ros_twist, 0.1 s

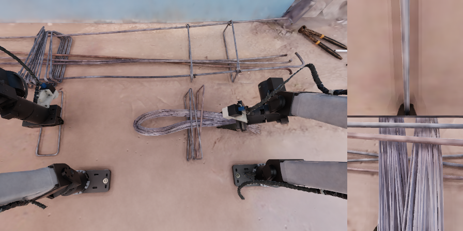R 189 -178 38, 0 82 -58, 100 0 0, 41. L 207 410 12, -1 -2 -100, 6 -100 2, 4. Camera 59 8 567, 28 -3 -96, -3 -100 3

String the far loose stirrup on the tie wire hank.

right_twist: {linear: {x: 0.000, y: 0.000, z: 0.000}, angular: {x: 0.00, y: 0.00, z: 0.00}}
right_gripper: {position: 0.000}
left_twist: {linear: {x: -0.007, y: -0.005, z: 0.030}, angular: {x: 0.00, y: 0.00, z: 0.00}}
left_gripper: {position: 0.000}
